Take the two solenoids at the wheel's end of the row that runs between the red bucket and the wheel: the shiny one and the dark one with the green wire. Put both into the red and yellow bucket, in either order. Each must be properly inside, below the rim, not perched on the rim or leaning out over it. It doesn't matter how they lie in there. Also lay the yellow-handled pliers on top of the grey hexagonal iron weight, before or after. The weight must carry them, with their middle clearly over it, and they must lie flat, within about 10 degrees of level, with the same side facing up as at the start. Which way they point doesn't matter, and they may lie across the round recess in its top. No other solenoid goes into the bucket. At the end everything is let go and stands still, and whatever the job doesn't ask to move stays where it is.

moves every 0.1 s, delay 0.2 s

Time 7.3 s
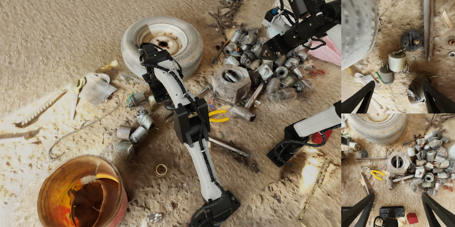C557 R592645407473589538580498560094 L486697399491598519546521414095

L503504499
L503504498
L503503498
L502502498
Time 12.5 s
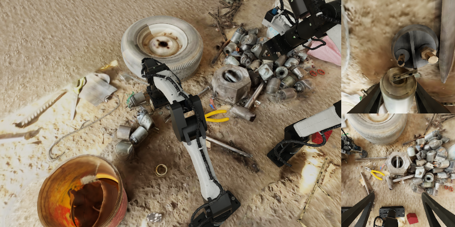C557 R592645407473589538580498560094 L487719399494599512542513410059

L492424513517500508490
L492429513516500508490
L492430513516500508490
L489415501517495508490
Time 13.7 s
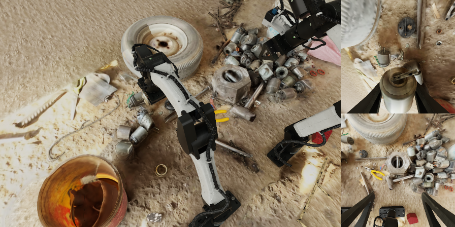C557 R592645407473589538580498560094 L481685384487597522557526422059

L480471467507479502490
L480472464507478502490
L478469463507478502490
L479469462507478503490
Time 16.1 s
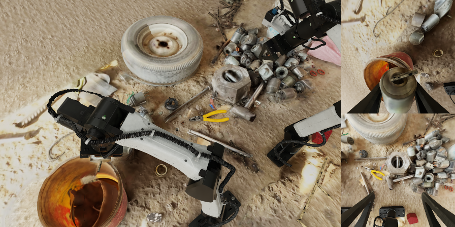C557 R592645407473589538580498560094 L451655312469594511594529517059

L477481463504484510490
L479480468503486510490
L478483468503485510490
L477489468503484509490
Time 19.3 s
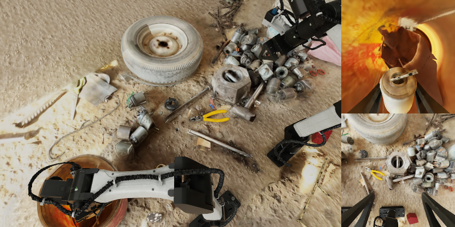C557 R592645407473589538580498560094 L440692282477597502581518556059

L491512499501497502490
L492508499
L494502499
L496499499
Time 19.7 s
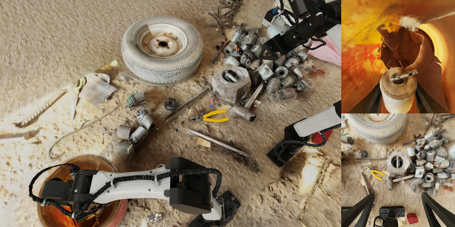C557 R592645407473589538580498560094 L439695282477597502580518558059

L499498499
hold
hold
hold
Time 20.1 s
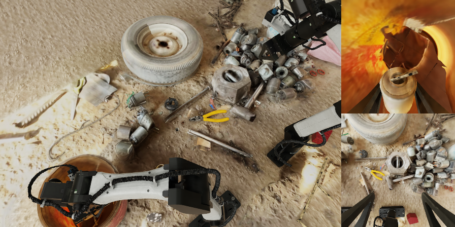C557 R592645407473589538580498560094 L437696282475597502579519559059

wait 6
L501499500500500499521
L501499500500500499521
L501499500500500499517
hold
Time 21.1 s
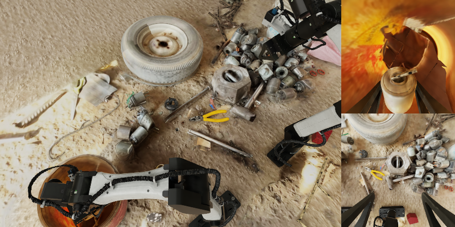C557 R592645407473589538580498560094 L437696282475597502579519559070

hold
L502500500
L504477500500499501500
L505454500501497503500
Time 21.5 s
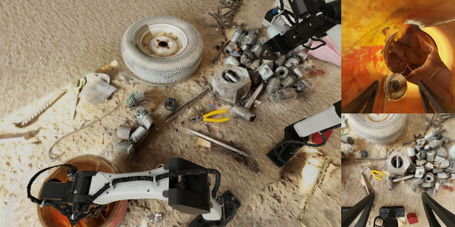C557 R592645407473589538580498560094 L436695282474597502578520559079

L506434500501496505500
L510426500501495505500
L516431503501494503500
L521439506501494501500
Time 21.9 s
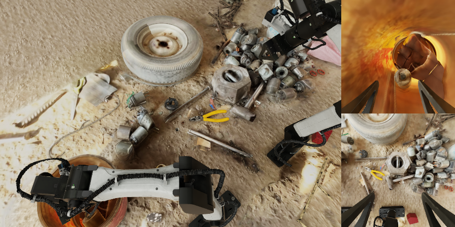C557 R592645407473589538580498560094 L433679282465594502575527560079

L525457520505490496500
L526470531507486493500
L526492543509484489500
L524510546510483486500
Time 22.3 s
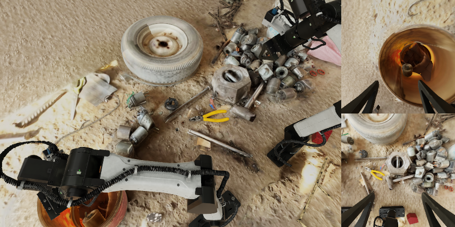C557 R592645407473589538580498560094 L434657283455589502569532565079

L519524539509482484500
L515526538508481485500
L512524539508481487500
L510524542508481487500
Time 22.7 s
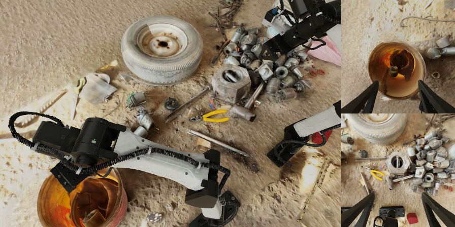C557 R592645407473589538580498560094 L442649299458590510560520577079

L506522529504485489500
L505523529504485490500
L506524532505485490500
L509524541506484490500
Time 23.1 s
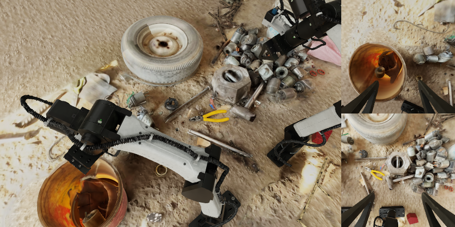C557 R592645407473589538580498560094 L446650311462592514550508586079

L509527545506483489500
L508531546507482489500
L506533545507482489500
L505534545507481491500
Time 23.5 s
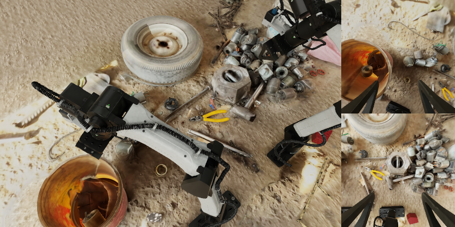C557 R592645407473589538580498560094 L451651323465592518540497592079

L504535546507480492500
L502536546506480493500
L501536545505480494500
L501538545505479495500
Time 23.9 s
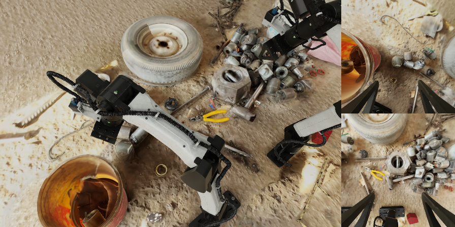C557 R592645407473589538580498560094 L456655336469592522525485596079

L500541542503479495500
L500544541503478496500
L499544541503478497500
L499544539502478497500
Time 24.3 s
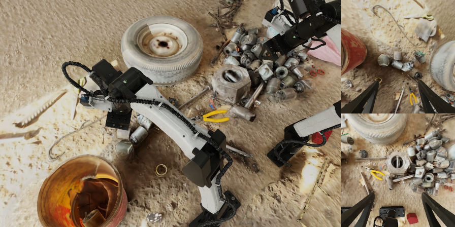C557 R592645407473589538580498560094 L460660350470592526508475596079

L499544541502478498500
L500546541502477498500
L501547538501478498500
L502547538502478498500
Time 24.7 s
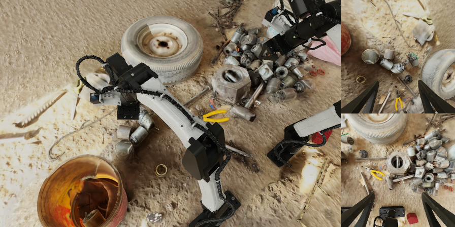C557 R592645407473589538580498560094 L463667362468591528490468594079

L502547538502478498500
L502547537501478499500
L503547538501478499500
L504546539502478499500
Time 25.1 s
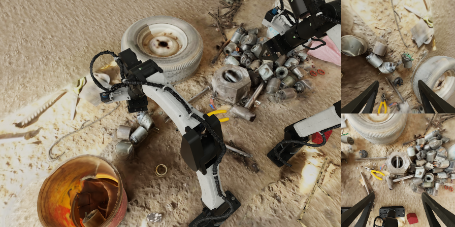C557 R592645407473589538580498560094 L466673372467590528475463589079

L503541539503478500500
L502537540504478501500
L502536539504478502500
L503536536503479501500
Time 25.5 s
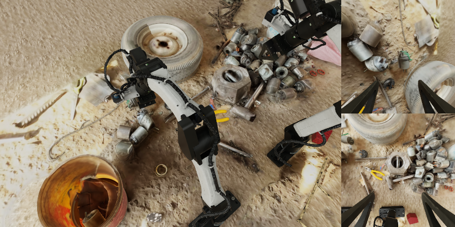C557 R592645407473589538580498560094 L470684385467591526456460581079

L501533526500483502500
L501531521499485502500
L500530516498487502500
L501531515497488502500
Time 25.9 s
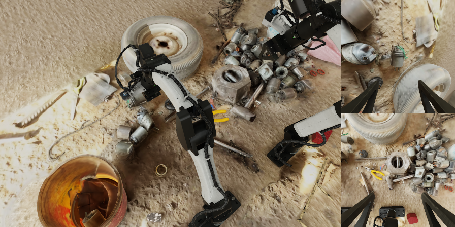C557 R592645407473589538580498560094 L472689396464589527443456569079

L502533513496490502500
L503533510495491502500
L503532506494492502500
L502530505494493502500
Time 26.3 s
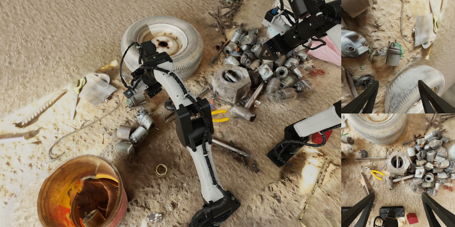C557 R592645407473589538580498560094 L472691402462588528437453561079

L502530505493494502500
L502531504493494502500
L504532502492495501500
L504532498491496501500
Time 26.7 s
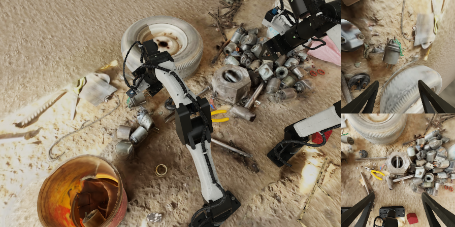C557 R592645407473589538580498560094 L472691405460587529434451556079

L503530497490497502500
L502529495490498502500
L502529495490498502500
L503530494490498502500
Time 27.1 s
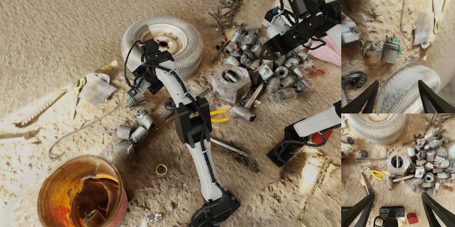C557 R592645407473589538580498560094 L473692407460587530432450554079

L503530494490498502500
L503527494491499501500
L502520494493499501500
L499511494495499501500
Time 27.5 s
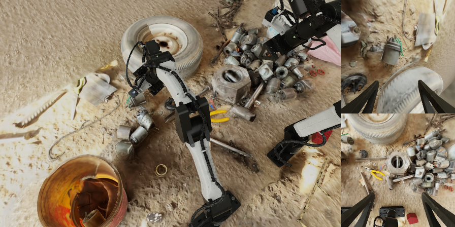C557 R592645407473589538580498560094 L473696407459587526432451555079

L499505495
L500504497
L500503499
L501503499
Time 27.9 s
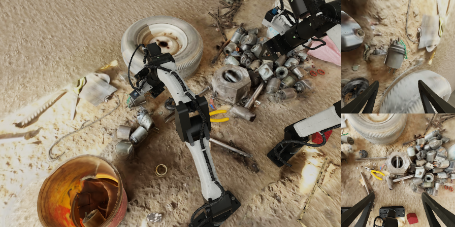C557 R592645407473589538580498560094 L473699406457588522432453557079

L501502500
hold
hold
hold
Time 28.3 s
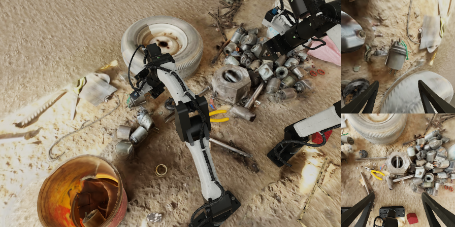C557 R592645407473589538580498560094 L473700405458588521432454557079

L503503502496502505500
L505506502490504511500
L507509503486506516500
L508507503483508520500
L503502502483508522500
L497497501483507523500
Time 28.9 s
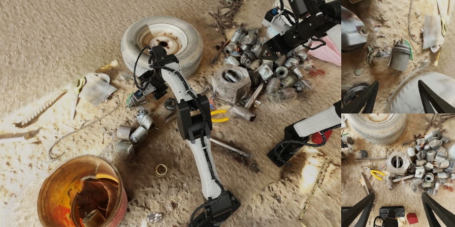C557 R592645407473589538580498560094 L476705406451586513437455564079

L487502500485506521500
L481509499486505519500
L475512499490504514500
L474512501495503509500
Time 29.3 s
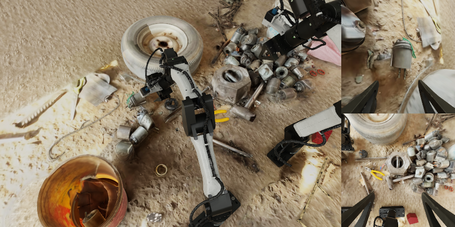C557 R592645407473589538580498560094 L478709407437578504451457575079

L474510503499502506500
L476507503500501505500
L475506502501500504500
L477506501501500504500
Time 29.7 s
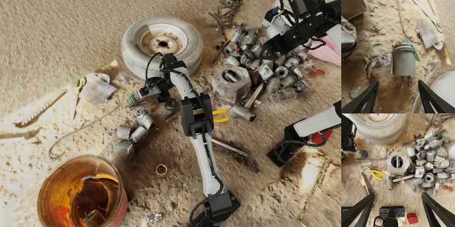C557 R592645407473589538580498560094 L475714406433574500456460580079

L480503502501500503500
L482502502501501503500
L482503502501500503500
L482503502501500503500
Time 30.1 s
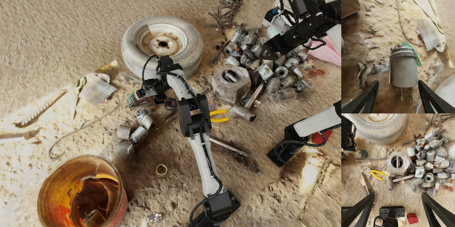C557 R592645407473589538580498560094 L471717406432573500456460580079

L483502501
L485499501502500503500
L486496501502500502500
L487495500
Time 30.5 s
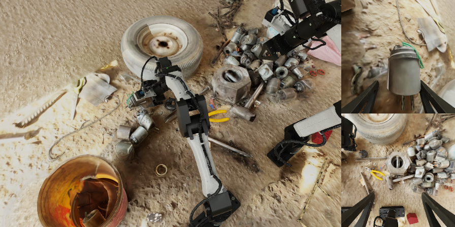C557 R592645407473589538580498560094 L470720406432573500457459581079

L488494500
L489494500
L490494501
L493495502
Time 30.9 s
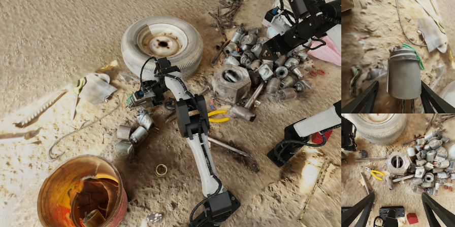C557 R592645407473589538580498560094 L469720406432573500457459581079

L497495503
L500495503
L501496503
L501496502
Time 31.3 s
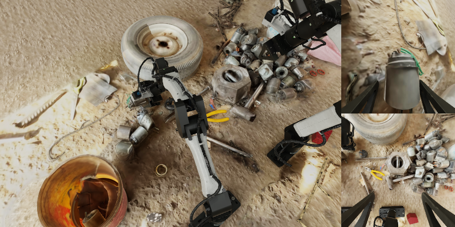C557 R592645407473589538580498560094 L466720406431572500457459580079

L501496502
L501496502
L501496502
L500497501
L500497501
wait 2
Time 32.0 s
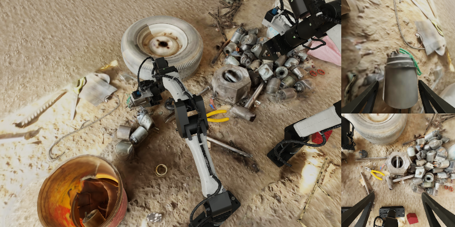C557 R592645407473589538580498560094 L466719406431572501457458580079

L500498500500500501460
L500499500500500501460
L500499499500500500475
L500500498499500500475
L501500498499500500475
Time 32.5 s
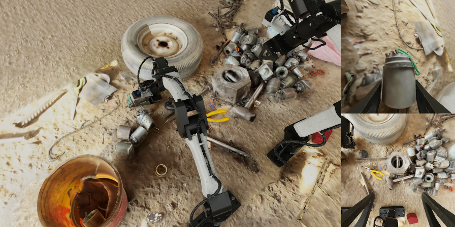C557 R592645407473589538580498560094 L466719407430572501458457580062

L501500498
L500500498
L500500498
L501500498
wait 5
L510479499502500501490
L521458499504500502490
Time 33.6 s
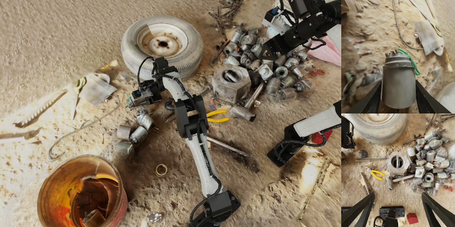C557 R592645407473589538580498560094 L466719407430571501458457580062

L530437498506500503490
L536417501509500505490
L527418507512499506490
L512422511515498508490
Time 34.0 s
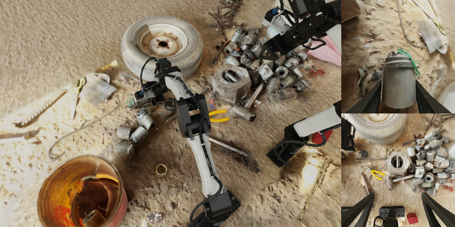C557 R592645407473589538580498560094 L469719404431573499457461581062

L502413499516498508490
L495422497515497508490
L493428497514497508490
L495417495516497507490
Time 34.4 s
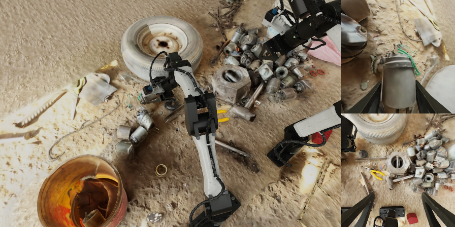C557 R592645407473589538580498560094 L480710404432574501460462583062

L494428497515497507490
L488424479513499503490
L486432483513499503490
L480428470512501500490
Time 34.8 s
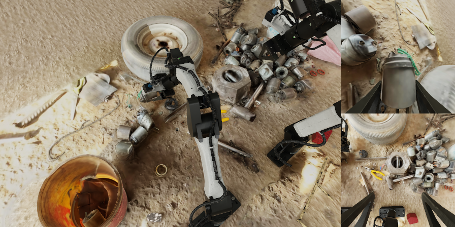C557 R592645407473589538580498560094 L481701401433574503460460582062

L479434483513501503490
L480437480513502502490
L480438481513504502490
L481439477513505500490
